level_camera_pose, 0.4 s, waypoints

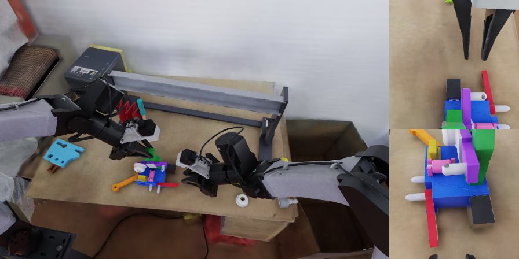R -22 633 286, -81 57 17, 19 -2 98, 21. L -123 565 328, 71 71 -8, -13 2 -99, 14. Camera 673, 0 81 58, 100 0 0
R494658322419557517519498598021 L469641332571571492487502401014

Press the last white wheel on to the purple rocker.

R522653310435576510514498599054 L465647329563576488488495401000
